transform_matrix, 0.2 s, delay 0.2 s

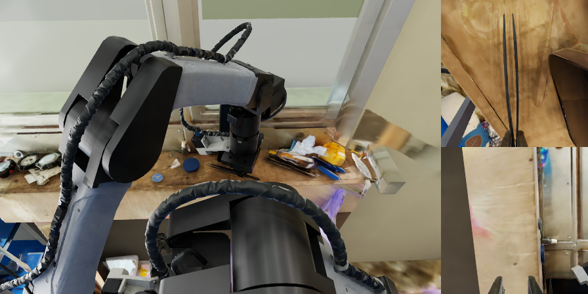R 164 113 -9, 92 32 -23, 27 -6 96, 22. L 312 -58 27, 1 -2 -100, 93 -38 2, 6. Camera -82 3 539, 68 -2 -73, -3 -100 0
right matrix: -0.293 0.265 0.918 0.164 0.945 -0.063 0.320 0.113 0.143 0.962 -0.232 -0.009; gripper: 0.022
left matrix: 0.379 0.925 0.009 0.312 0.925 -0.379 -0.019 -0.058 -0.014 0.016 -1.000 0.027; gripper: 0.006

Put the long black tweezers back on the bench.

right matrix: -0.293 0.265 0.918 0.164 0.946 -0.061 0.320 0.113 0.141 0.962 -0.233 -0.009
left matrix: 0.370 0.929 -0.019 0.306 0.929 -0.370 -0.006 -0.055 -0.013 -0.016 -1.000 0.016; gripper: 0.007
